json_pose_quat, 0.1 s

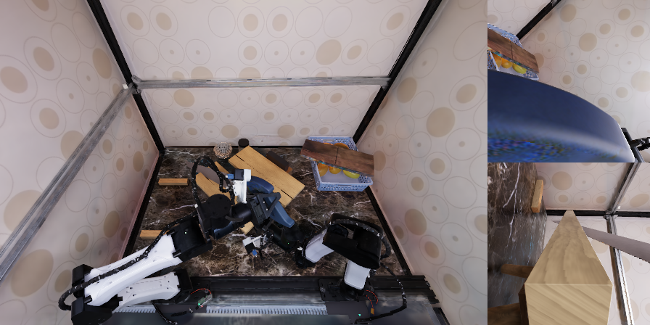R 235 50 139, 63 78 0, -1 1 100, 19. L 172 -8 394, 51 -86 -6, -51 -36 78, 28. Camera -121 74 891, 65 0 -76, -1 -100 -1
{"right": {"position": [0.235, 0.050, 0.139], "rotation": [0.239, 0.233, 0.669, 0.664], "gripper": 0.019}, "left": {"position": [0.172, -0.008, 0.394], "rotation": [0.562, 0.728, -0.051, 0.389], "gripper": 0.028}}

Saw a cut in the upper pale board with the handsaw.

{"right": {"gripper": 0.000}, "left": {"position": [0.179, -0.001, 0.388], "rotation": [0.571, 0.726, -0.057, 0.379], "gripper": 0.000}}
